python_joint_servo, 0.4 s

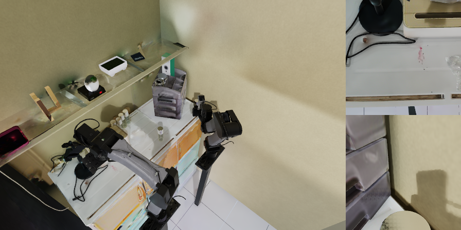R joints -38 66 4 56 0 0, 256 -414 90, 79 -61 -12, -61 -79 0, 31. L joints 12 77 98 -84 7 11, 276 262 253, 46 -2 -89, -2 -100 2, 92. Camera -212 374 946, 45 -52 -73, -76 -65 0
right.servo_j([-0.664, 1.154, 0.069, 0.972, -0.003, -0.007])
right.gripper.move(0.031)
left.servo_j([0.211, 1.340, 1.714, -1.466, 0.130, 0.200])
left.gripper.move(0.092)

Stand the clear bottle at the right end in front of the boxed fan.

right.servo_j([-0.675, 0.965, 0.164, 0.629, -0.047, -0.012])
right.gripper.move(0.000)
